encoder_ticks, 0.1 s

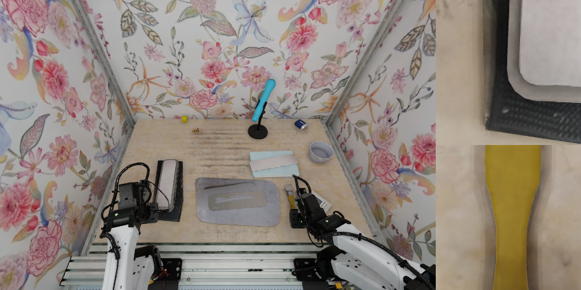R joints 25 51 15 -26 12 21, 195 -251 17, 50 0 -86, 1 -100 0, 39. L joints 14 41 33 -55 4 9, 177 332 100, 44 3 -90, 6 -100 0, 39. Camera -124 67 863, 64 1 -77, 0 -100 -1
2333,2631,2214,1757,2184,2288,39,2203,2519,2421,1417,2097,2147,39

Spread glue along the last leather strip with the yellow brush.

2330,2632,2210,1773,2190,2294,39,2213,2503,2415,1443,2121,2172,38
